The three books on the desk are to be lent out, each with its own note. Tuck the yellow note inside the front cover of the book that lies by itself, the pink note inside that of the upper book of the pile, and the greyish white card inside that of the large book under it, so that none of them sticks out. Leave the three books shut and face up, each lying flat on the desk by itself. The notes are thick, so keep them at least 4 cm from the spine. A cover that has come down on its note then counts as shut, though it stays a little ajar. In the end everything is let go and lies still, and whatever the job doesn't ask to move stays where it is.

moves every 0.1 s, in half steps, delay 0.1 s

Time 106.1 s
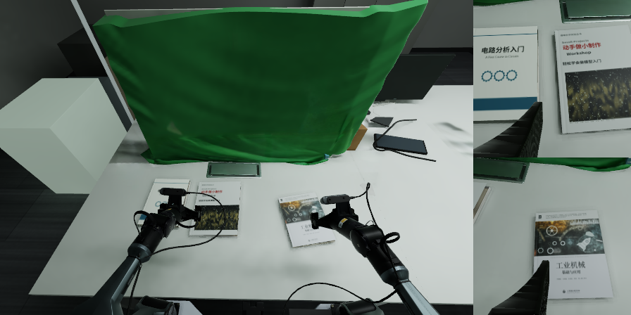C548 R575677338490572569599504511098 L445680346505576564600498494099

L464476478508498506500
L490488490
L496492492
L497492493
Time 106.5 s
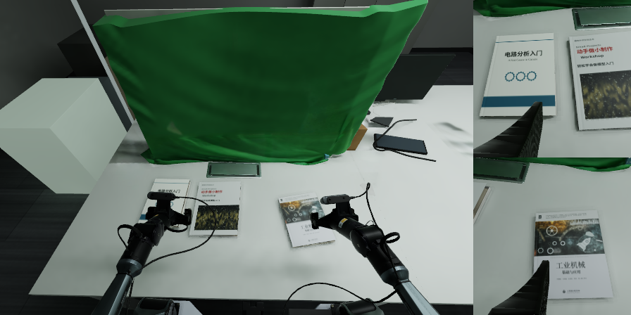C548 R575677338490572569599504511098 L441678345503574567600501495099

L497492493
L499494494
L499496497
L498496499
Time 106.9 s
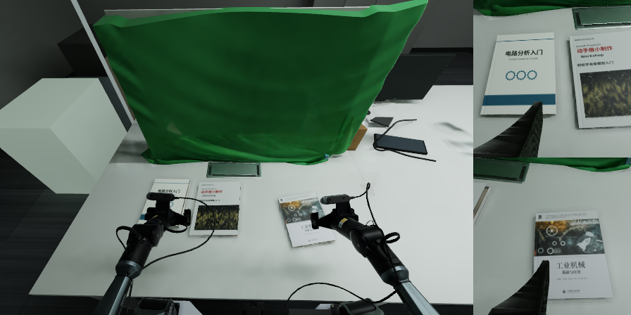C548 R575677338490572569599504511098 L440678344503574567600501495099

hold
hold
hold
hold
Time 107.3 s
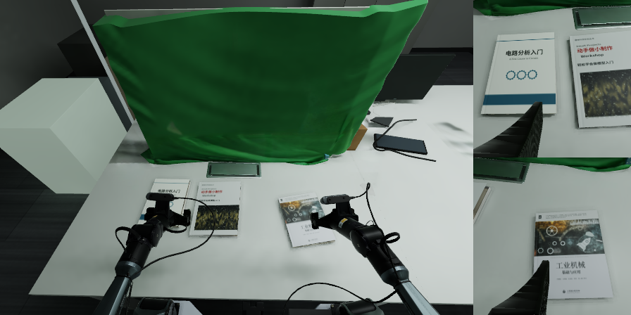C548 R575677338490572569599504511098 L440677343503574567600501495099

hold
hold
hold
hold
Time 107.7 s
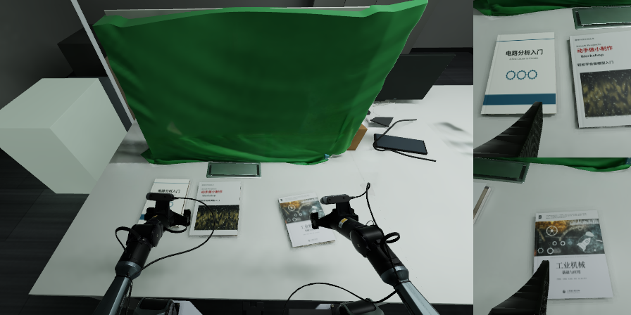C548 R575677338490572569599504511098 L440677343503574567600501495099

hold
hold
hold
hold
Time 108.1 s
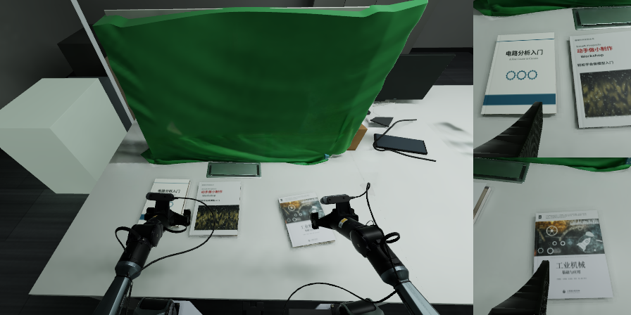C548 R575677338490572569599504511098 L440677344503574567600501495099

hold
hold
hold
hold
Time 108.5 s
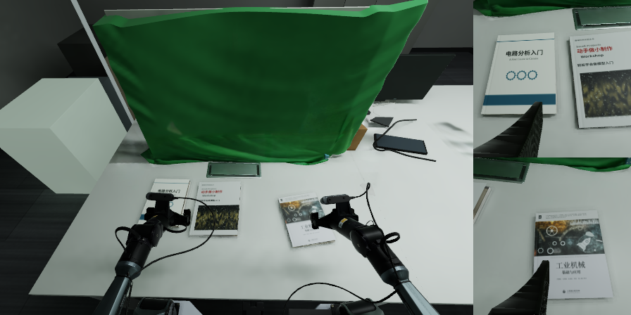C548 R575677338490572569599504511098 L440677344503574567600501495099

done
